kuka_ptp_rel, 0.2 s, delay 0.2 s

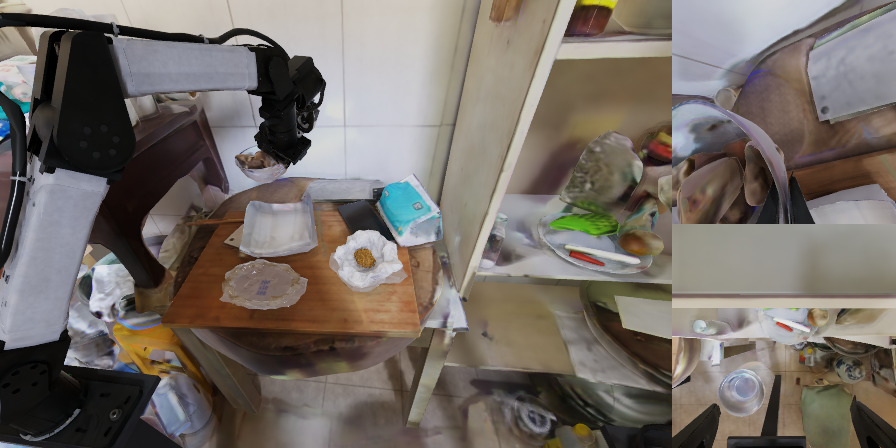R joints -13 78 100 -85 -5 -11, 277 -446 309, 47 0 -88, 0 -100 0, 92. L joints -30 131 121 -60 -24 -1, 489 201 118, 47 21 -86, -32 -87 -39, 5. Camera -90 -5 418, 76 13 -63, 12 -99 -6

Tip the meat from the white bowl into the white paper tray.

L: PTP_REL {A1 0.03, A2 0.03, A3 0.18, A4 -0.13, A5 0.06, A6 0.03}
L: GRIP(0.0)
